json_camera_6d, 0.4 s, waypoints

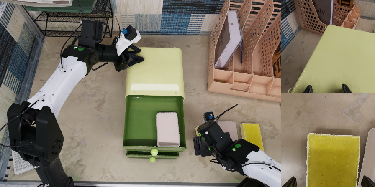R 259 182 821, 3 1 100, 99 -15 -3, 84. L -6 -135 750, 87 -4 49, 28 86 -43, 35. Camera 858, -1 -43 -90
{"right": {"position": [0.259, 0.182, 0.821], "rotation": [-0.149, -0.989, 0.020, 0.988, -0.150, -0.029], "gripper": 0.084}, "left": {"position": [-0.006, -0.135, 0.750], "rotation": [0.401, -0.505, -0.764, 0.276, 0.862, -0.425], "gripper": 0.035}}

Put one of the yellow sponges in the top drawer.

{"right": {"position": [0.257, 0.187, 0.839], "rotation": [-0.153, -0.988, -0.009, 0.988, -0.153, -0.016], "gripper": 0.078}, "left": {"position": [-0.012, -0.119, 0.775], "rotation": [0.442, -0.578, -0.686, 0.313, 0.816, -0.486], "gripper": 0.036}}
